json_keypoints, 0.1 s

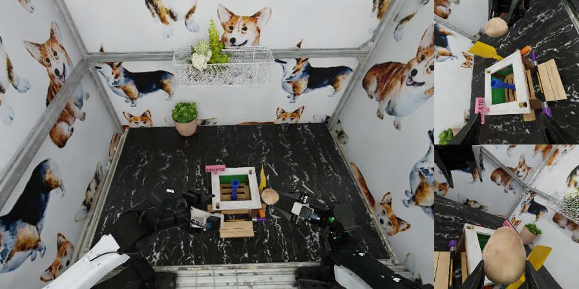R 198 -131 217, 43 90 10, 75 -41 52, 44. L 162 80 250, 41 -74 -53, -74 8 -67, 66. Camera -130 61 891, 64 -1 -76, -3 -100 -1
{"right": {"points": [146.8, -239.3, 204.3, 174.1, -118.2, 199.9, 221.7, -144.5, 233.2]}, "left": {"points": [113.0, 169.5, 313.7, 129.9, 83.6, 221.0, 193.5, 77.0, 278.8]}}

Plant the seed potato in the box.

{"right": {"points": [153.7, -208.0, 208.9, 187.5, -92.5, 213.9, 202.5, -99.1, 225.3]}, "left": {"points": [113.1, 169.4, 313.6, 129.9, 83.5, 220.9, 193.6, 76.9, 278.7]}}
